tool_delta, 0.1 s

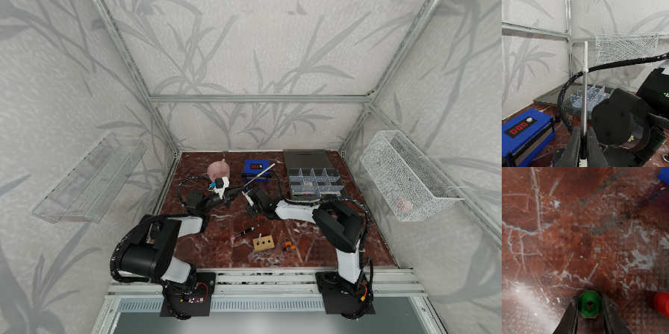R -11 780 378, -42 78 46, 76 3 65, 20. L -44 581 362, 91 -11 39, 39 0 -92, 6. Camera 798, -1 77 63, 100 1 0

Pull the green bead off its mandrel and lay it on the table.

R491505503496499501480 L500500500500500500494
